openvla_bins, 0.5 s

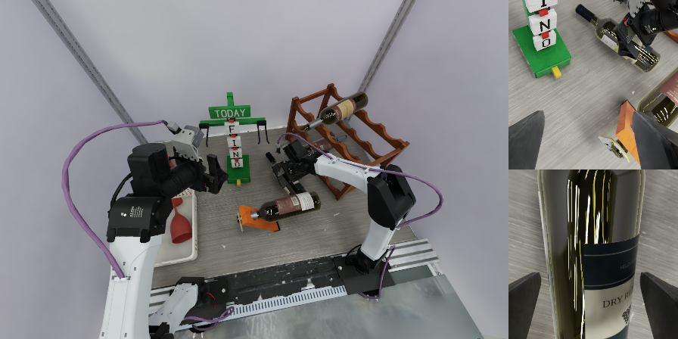R 158 43 883, -22 15 96, 87 -43 26, 87. L -116 3 551, 47 -41 78, 88 26 -40, 75. Camera 824, -1 -54 -84

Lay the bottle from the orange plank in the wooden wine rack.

134 128 116 135 105 72 255 124 173 145 122 136 198 214
